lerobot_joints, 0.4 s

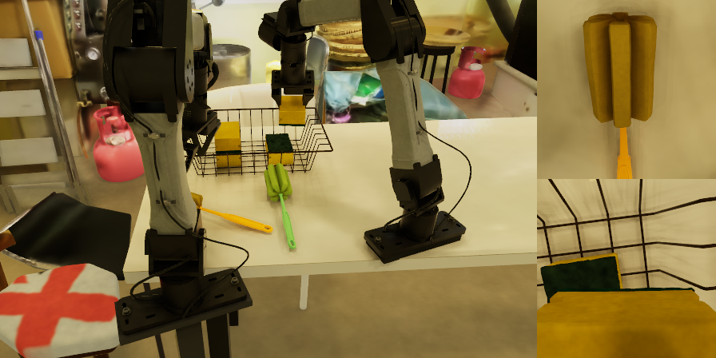R joints 15 113 99 -65 10 38, 415 -150 138, 23 -12 -97, -42 -91 1, 54. L joints -22 86 69 -73 -5 -73, 241 147 140, 4 7 -100, 78 -63 -2, 80. Camera -505 286 557, 79 -32 -53, -37 -93 0
{"right_j1.pos": 15.0, "right_j2.pos": 112.6, "right_j3.pos": 98.7, "right_j4.pos": -64.6, "right_j5.pos": 10.3, "right_j6.pos": 38.4, "right_grip.pos": 59, "left_j1.pos": -21.9, "left_j2.pos": 85.9, "left_j3.pos": 69.4, "left_j4.pos": -73.1, "left_j5.pos": -4.6, "left_j6.pos": -72.9, "left_grip.pos": 87}

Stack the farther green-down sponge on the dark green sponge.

{"right_j1.pos": 17.7, "right_j2.pos": 115.6, "right_j3.pos": 99.5, "right_j4.pos": -63.1, "right_j5.pos": 8.6, "right_j6.pos": 34.9, "right_grip.pos": 45, "left_j1.pos": -21.9, "left_j2.pos": 85.9, "left_j3.pos": 69.4, "left_j4.pos": -73.1, "left_j5.pos": -4.6, "left_j6.pos": -72.9, "left_grip.pos": 86}
